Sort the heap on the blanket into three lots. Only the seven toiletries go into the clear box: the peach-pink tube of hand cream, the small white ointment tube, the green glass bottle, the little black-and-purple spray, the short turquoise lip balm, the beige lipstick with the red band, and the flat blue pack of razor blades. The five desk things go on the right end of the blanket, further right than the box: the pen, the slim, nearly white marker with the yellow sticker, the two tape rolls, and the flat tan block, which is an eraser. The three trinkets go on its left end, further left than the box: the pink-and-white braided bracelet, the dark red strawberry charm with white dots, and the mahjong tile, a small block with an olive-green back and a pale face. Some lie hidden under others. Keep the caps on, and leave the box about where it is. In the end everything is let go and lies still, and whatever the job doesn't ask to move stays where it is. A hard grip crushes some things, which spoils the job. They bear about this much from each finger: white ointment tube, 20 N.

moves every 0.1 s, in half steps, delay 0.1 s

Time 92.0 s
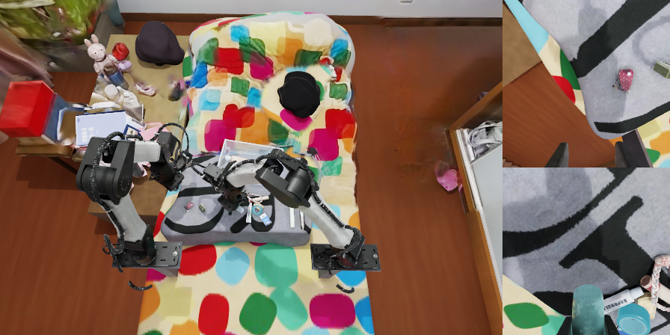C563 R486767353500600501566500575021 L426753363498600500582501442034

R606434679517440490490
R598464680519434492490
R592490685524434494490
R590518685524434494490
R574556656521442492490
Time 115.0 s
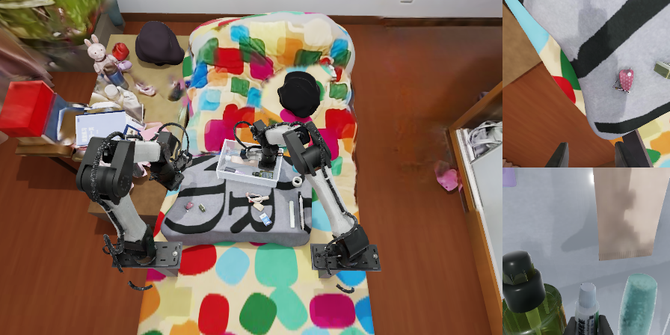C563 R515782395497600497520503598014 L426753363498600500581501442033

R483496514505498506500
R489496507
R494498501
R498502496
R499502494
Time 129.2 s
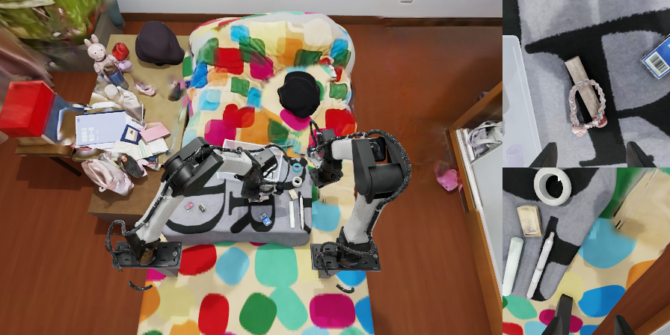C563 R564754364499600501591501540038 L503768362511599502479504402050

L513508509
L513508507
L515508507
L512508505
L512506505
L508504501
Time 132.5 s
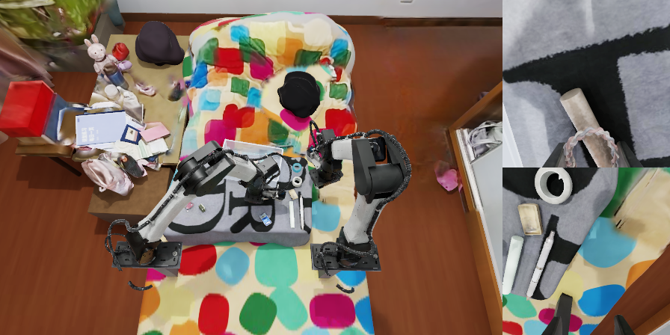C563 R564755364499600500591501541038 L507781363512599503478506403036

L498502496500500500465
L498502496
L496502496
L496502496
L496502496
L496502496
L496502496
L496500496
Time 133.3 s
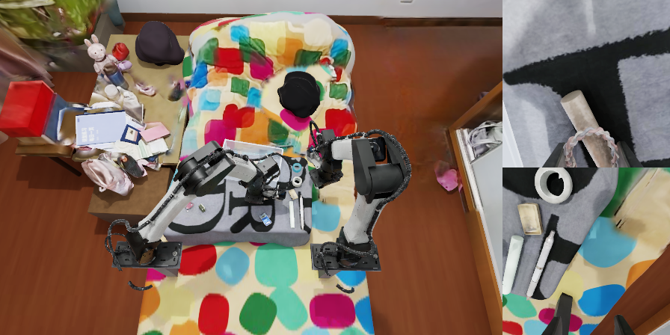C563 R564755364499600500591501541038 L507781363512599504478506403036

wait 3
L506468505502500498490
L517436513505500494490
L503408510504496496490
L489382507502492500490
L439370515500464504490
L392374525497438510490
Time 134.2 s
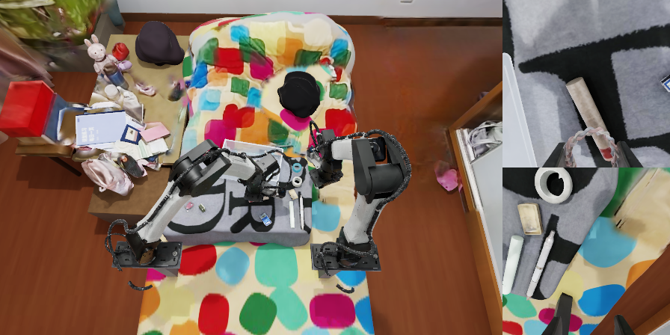C563 R564755364499600500591501541038 L506773362513599504480507402036

L338404534495406514490
L312430549495384516490
L302456549497370516490
L307470547497366516490
L322500550499370514490
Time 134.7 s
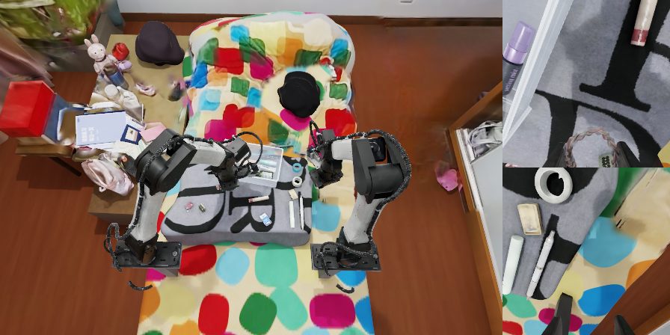C563 R564755364499600500591501541038 L475761368503600505539503408036

L332526553499372512490
L368552550503396508490
L404572549506420503490
L446586531506452503490
L476584520506476501490
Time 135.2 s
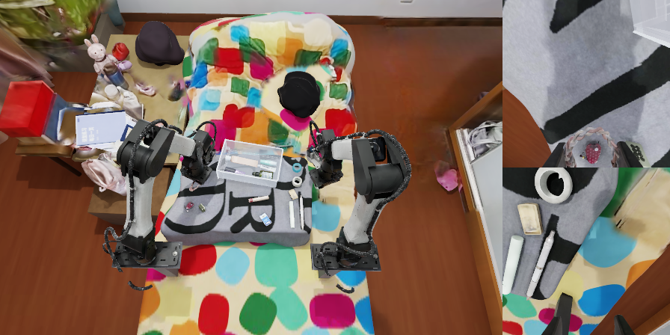C563 R564755364499600500591501541038 L446769375495600500589504455036

L492562523508488501490
L496546528510494501490
L502526522508498501490
L505514516504502504490
L503504514
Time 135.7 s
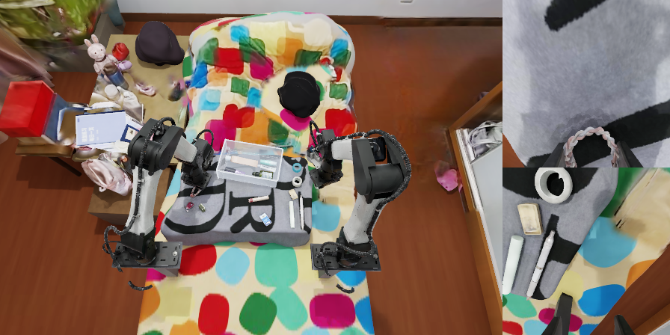C563 R564755364499600500591501541038 L445781374495600500592504461036

L501500514
L500498518
L498498518
L498498518
L498498518
L497498516
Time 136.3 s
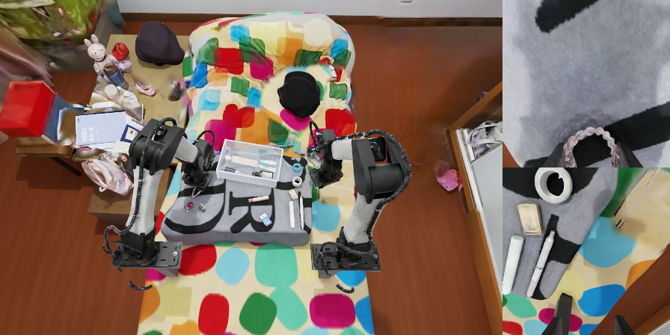C563 R564755364499600500591501541038 L445781375495600500592505460036

L497498510
L496500504
hold
hold
hold
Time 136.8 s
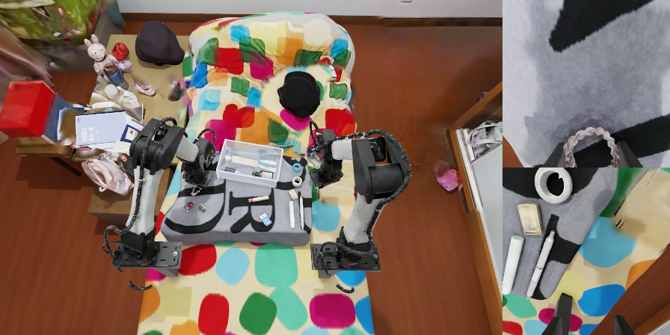C563 R564755364499600500591501541038 L445781377493600502592507460036

hold
hold
L500500496500500498516
L500500496500500500516
L500500496500500500515
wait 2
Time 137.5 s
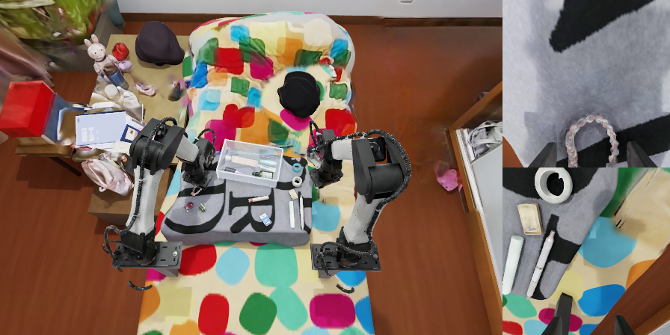C563 R564755364499600500591501541038 L445781377493600502592507460050

hold
L502474502502500498500
L507450507504500498500
L522416498504506498500
L538386493502514498500
L584390477502536500500
L621410459498556504500
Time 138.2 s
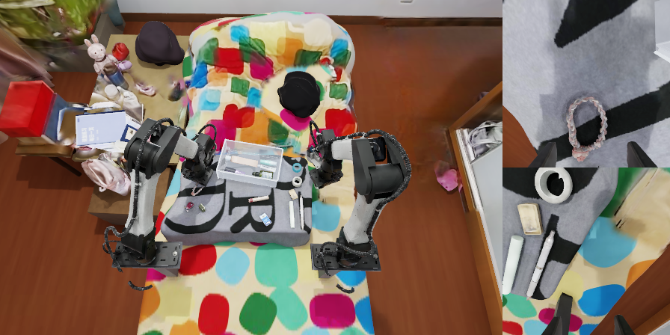C563 R564755364499600500591501541038 L447774377494600503591507459050

L650456445495574506500
L658484442493584509500
L658496448497586508500
L656508448497588510500
L640514452497582510500
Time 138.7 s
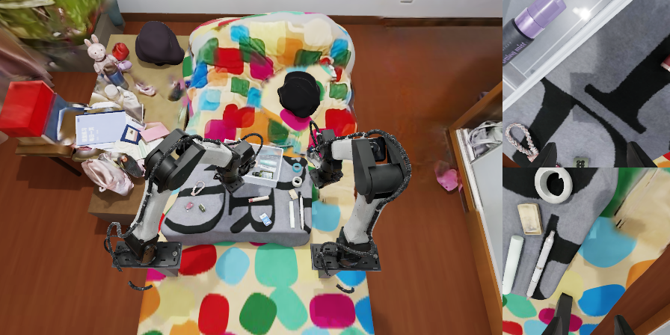C563 R564755364499600500591501541038 L482765367495600506559508420050

L633514460497578508500
L593520482500558504500
L558526499502540500500
L520518504502522502500
L509510511502512500500
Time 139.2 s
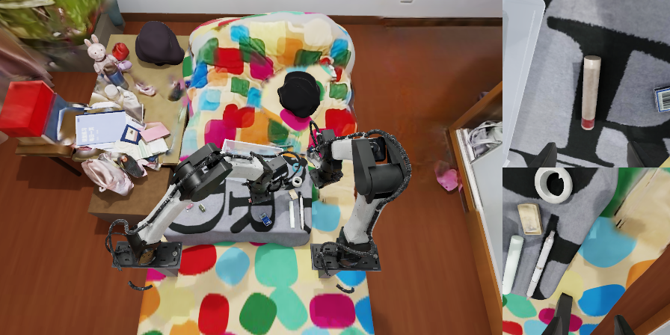C563 R564755364499600500591501541038 L505770360496600508524509403050

L517502513506510497500
L523500514506508495500
L523500514506508495500
L521500514506506495500
L517500513506506495500
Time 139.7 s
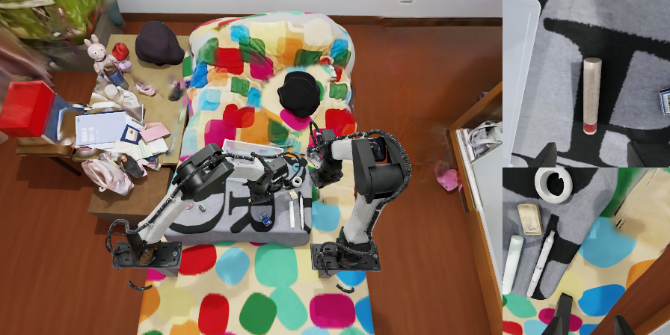C563 R564755364499600500591501541038 L505771361495599509521510403050

L517500513504506496500
L517500511504506496500
L517500511504506496500
L515500509504504496500
L511500507
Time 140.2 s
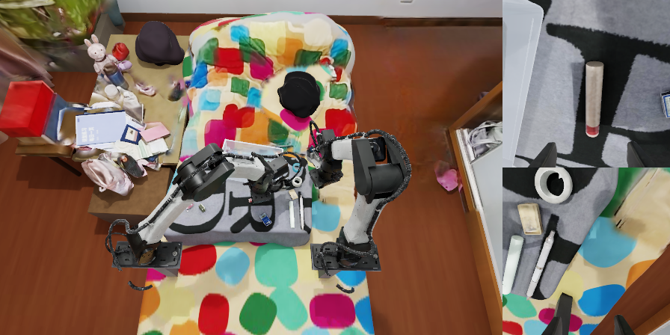C563 R564755364499600500591501541038 L506771362496599510520510403050

L508500505
L504500504
hold
hold
hold
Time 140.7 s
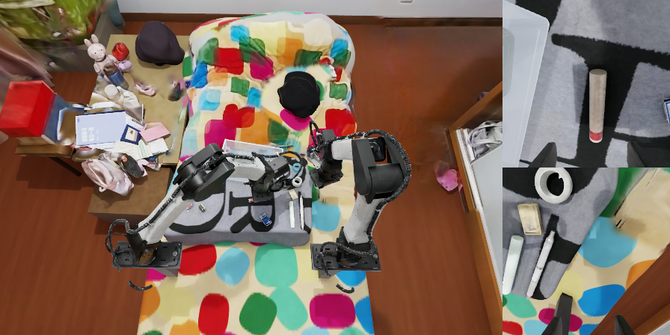C563 R564755364499600500591501541038 L507771362497599511519511402050

hold
L500508500500500500478
L502518502502500498478
L504534502502500498487
L502546500502498496500
L498552496
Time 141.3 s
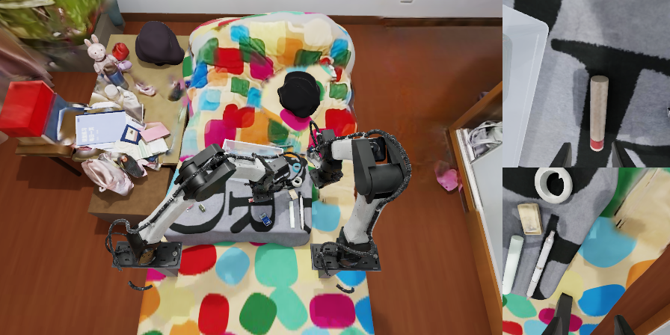C563 R564755364499600500591501541038 L508774363498599512519512403029

L493552493
L489544489498498496500
L485538485
L487526487
L491516493
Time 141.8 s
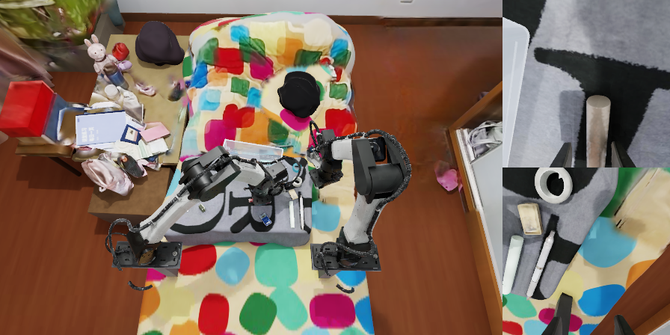C563 R564755364499600500591501541038 L508781363500599513519513403029

L491510493
L491508493
L491508491
L491506491
L491506493
L489506493
L491506493
L491506491
L493506491
L495504492
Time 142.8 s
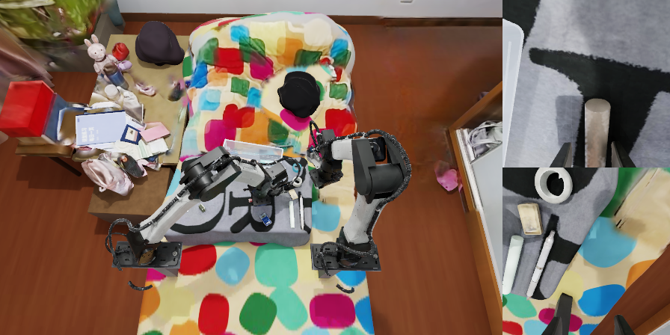C563 R564755364499600500591501541038 L507782363500599513519513403029

L499502494
hold
hold
hold
hold
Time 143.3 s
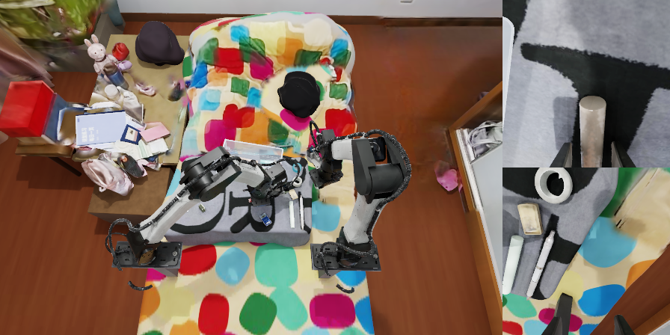C563 R564755364499600500591501541038 L507783362500599512519512403029

hold
L500500500500498500472
L498500500500500500472
L498500502502500500487
L500500502502500500487
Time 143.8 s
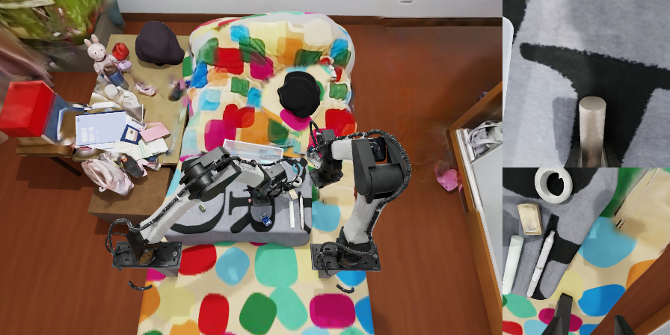C563 R564755364499600500591501541038 L507783362500599512520511403014

L500500500500500502487
L506468505504500498490
L517436513505500494490
L513406511505500494490
L507378507504500496490
L499354514502500498490
L490348519498500500490
L474380544488514501490
L462412574478526500490
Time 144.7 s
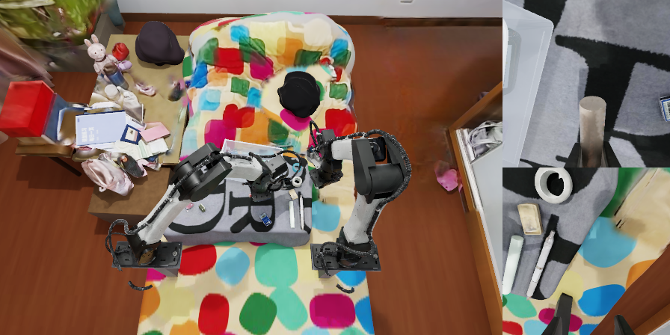C563 R564755364499600500591501541038 L507767363501599511520511403014

L455436624473542494490
L449454649471556492490
L449502629470562497490
L446536591468564501490
L467564537476554502490
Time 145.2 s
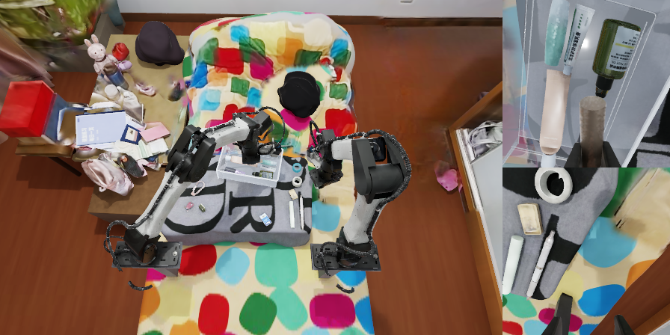C563 R564755364499600500591501541038 L499760395508600502504502400014

L495574506486542497490
L507570485490530497490
L516562495495520494490
L518546504501514494490
L519534506501510492490
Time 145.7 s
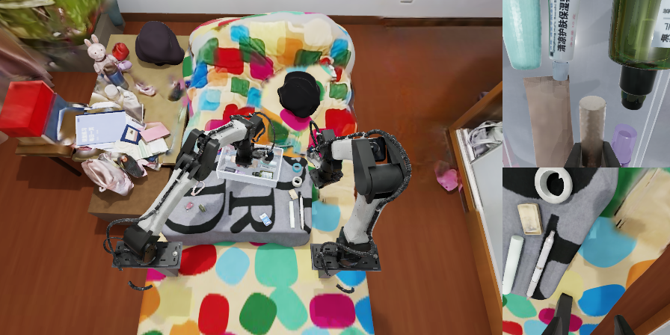C563 R564755364499600500591501541038 L494779397504599491487491401014

L520514504504510496490
L522502502506512499490
L520496502506512499490
L518496502506510499490
L514496505504510500490
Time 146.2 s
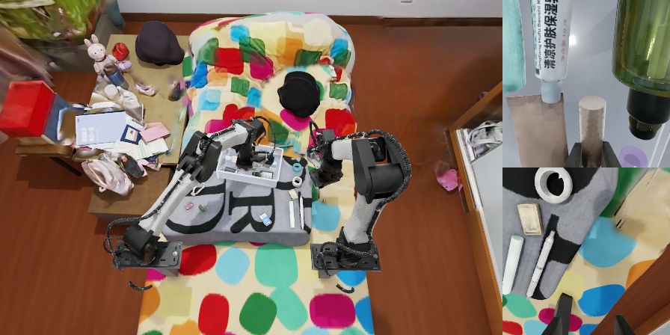C563 R564755364499600500591501541038 L495783397504600491485492401014

L512496505504508500490
L510496505504508500490
L510496503504508500490
L508496503502506500490
L506496503
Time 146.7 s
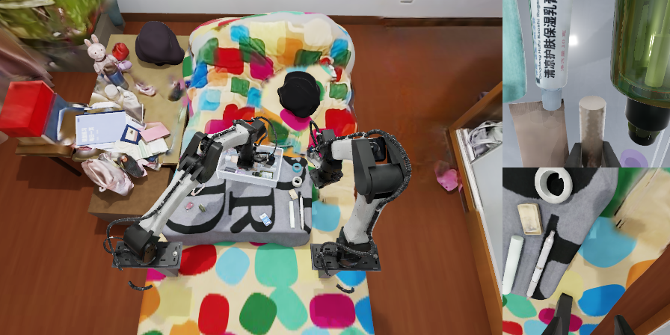C563 R564755364499600500591501541038 L497783397504600492483493402014

L502496504
L496496498
L494496499
L494496497
L494496497
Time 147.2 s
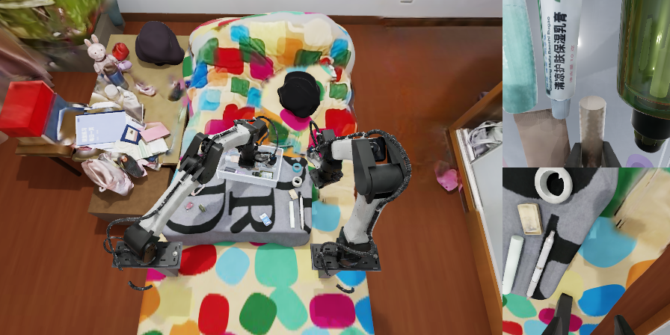C563 R564755364499600500591501541038 L498782398505600493482494402014

L494498497
L494498499
L496498500
L496498500
L498498502
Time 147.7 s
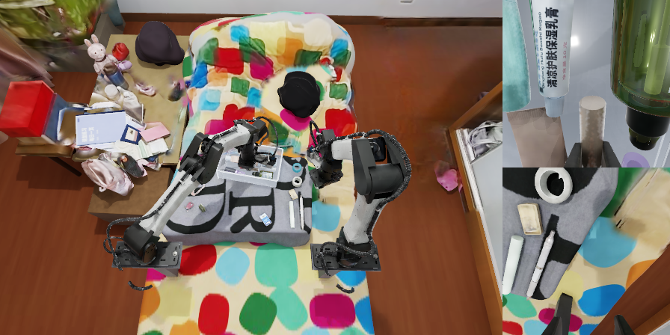C563 R564755364499600500591501541038 L497782397504600492482493402014

hold
R498500500500500500512 L500498500502500500514
R496500500498500502512 L502498502502500500508
R496500500498500502507 L507456511506500495506
L514414523509500493500
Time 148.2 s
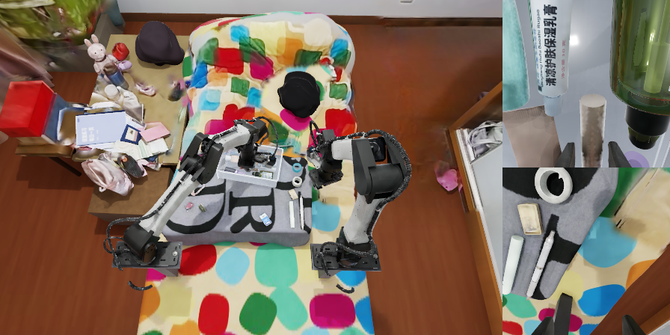C563 R564755364499600500591501541050 L497782397504600492482493402023

L491382509504494498500
L467350495498490502500
L432326476502470500500
L399322465508452499500
R491510487496498500500 L361352446512428499500
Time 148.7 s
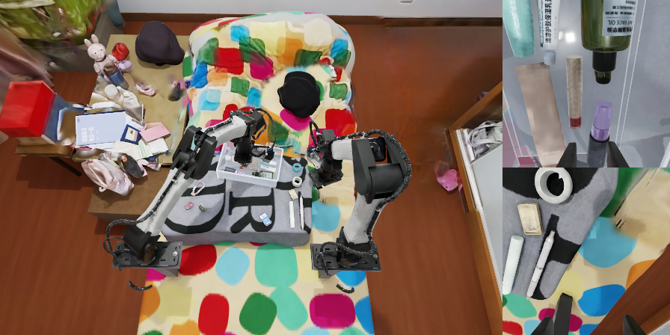C563 R564755364499600500591501541050 L491765392501599489487490401022

R486522473494498501500 L351380453522414498500
R450536456494494501500 L345430449522406498500
R419550441494494499500 L343466449522402500500
R379560426496492498500 L345498447522402502500
R361562422498494498500 L343514445522402502500
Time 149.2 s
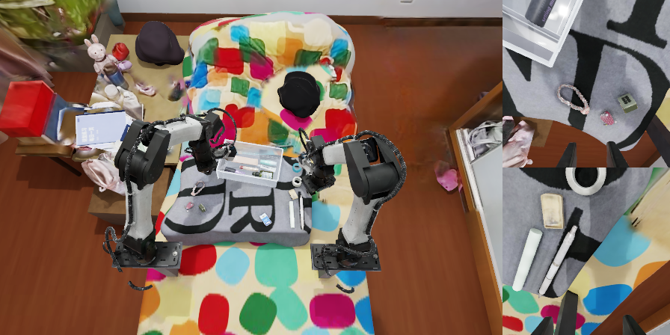C563 R555758358500600497588502547050 L455747373500600491538492408022

R343556431504498502500 L362520456524410502500
R333550444508502503500 L377522469524418502500
R345544451508506505500 L423514491522442500500
R354536461508508505500 L454506504520462500500
R404526476506512505500 L490504527518482500500
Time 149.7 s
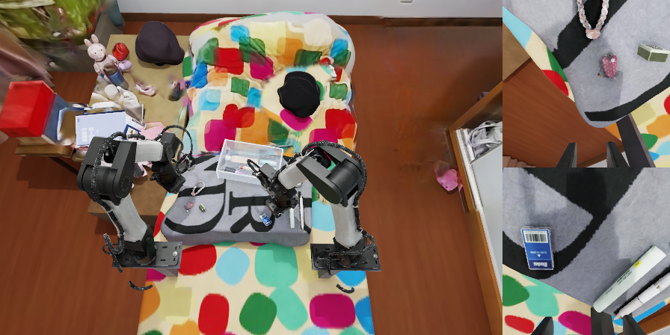C563 R524768342501600497581501559050 L427753358499600492579496438022

R446522485502514502500 L507504538516494501500
R484516495500514500500 L511502535514498501500
R496514500500512498500 L509502529512498501500
R493512507504508500500 L506500528512498501500
R489512507506504499500 L506498528512496501500
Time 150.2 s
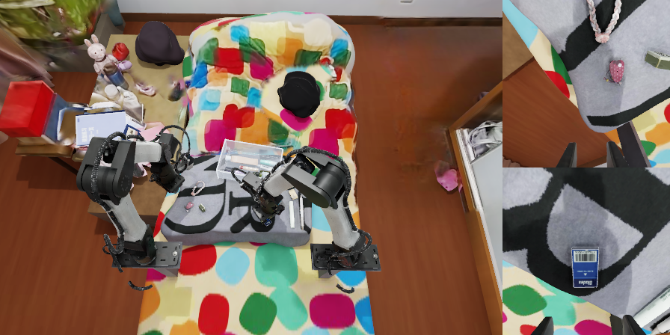C563 R515770339500600498582501557050 L427753359499600495581498441022

R489512507 L506498526510496499500
R491512507 L506498524510498499500
R493510507 L504498522510498499500
R495510506 L503500516506498499500
R495510506 L503500508
